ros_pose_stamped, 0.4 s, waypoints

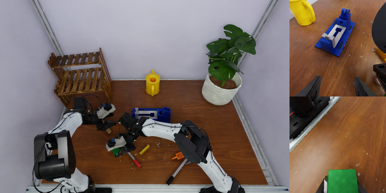R 191 195 49, -41 62 -67, 84 53 -2, 37. L 342 224 127, 33 -76 -56, -92 -40 0, 56. Camera -108 43 882, 63 1 -78, 0 -100 -1
right_pose: {position: {x: 0.1911, y: 0.1951, z: 0.0489}, orientation: {x: -0.444, y: -0.798, z: -0.187, w: 0.361}}
right_gripper: {position: 0.0369}
left_pose: {position: {x: 0.3418, y: 0.2236, z: 0.1270}, orientation: {x: 0.737, y: -0.484, z: 0.392, w: 0.261}}
left_gripper: {position: 0.0564}

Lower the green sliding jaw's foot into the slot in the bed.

right_pose: {position: {x: 0.1913, y: 0.1963, z: 0.0521}, orientation: {x: -0.438, y: -0.799, z: -0.192, w: 0.363}}
right_gripper: {position: 0.0000}
left_pose: {position: {x: 0.3418, y: 0.2236, z: 0.1270}, orientation: {x: 0.737, y: -0.484, z: 0.393, w: 0.260}}
left_gripper: {position: 0.0562}
